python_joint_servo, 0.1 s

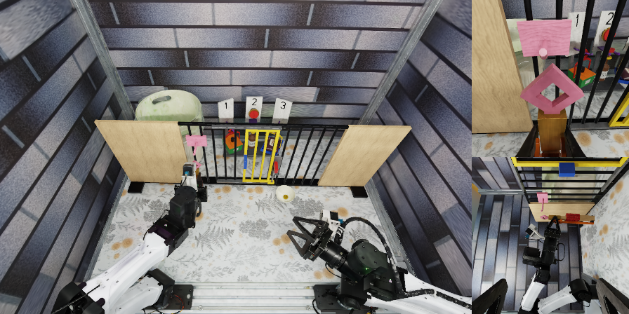R joints 70 12 18 -6 18 89, 134 -105 255, 62 78 -1, 0 -1 -100, 94. L joints -30 55 31 12 -28 -5, 330 203 233, 98 -3 -19, -3 -100 -2, 24. Camera -128 70 886, 64 -1 -77, 0 -100 1
right.servo_j([1.215, 0.213, 0.321, -0.106, 0.307, 1.549])
right.gripper.move(0.094)
left.servo_j([-0.529, 0.956, 0.535, 0.210, -0.494, -0.085])
left.gripper.move(0.024)

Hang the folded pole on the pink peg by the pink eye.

right.gripper.move(0.095)
left.servo_j([-0.496, 0.984, 0.560, 0.258, -0.452, -0.082])
left.gripper.move(0.000)
